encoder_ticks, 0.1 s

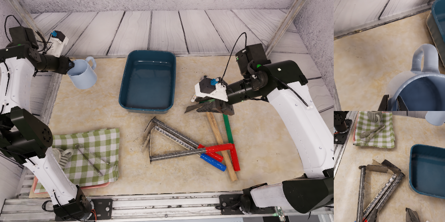R joints 13 90 96 -78 -48 -75, 279 -113 287, 3 78 -63, 99 5 10, 31. L joints 15 125 123 -55 24 28, 539 381 191, 58 -27 -77, -36 -93 6, 12. Camera 0 5 796, 46 -2 -89, -3 -100 1
2201,3074,3135,1161,1498,1199,31,2223,3469,3443,1422,2325,2364,12

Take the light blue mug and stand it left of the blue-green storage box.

2201,3074,3135,1161,1498,1199,32,2250,3503,3431,1502,2293,2324,0
